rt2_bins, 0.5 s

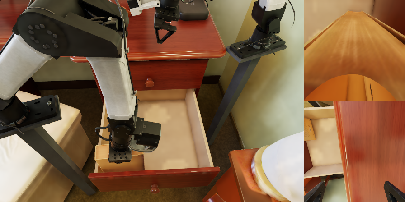R 118 -65 499, 17 15 -97, 90 -42 9, 94. L -111 184 224, 10 18 -98, -95 30 -4, 48. Camera -391 180 842, 57 -24 -79, -39 -92 0

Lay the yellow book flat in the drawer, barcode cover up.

0 128 128 128 128 128 128 1 160 79 150 100 67 126 242
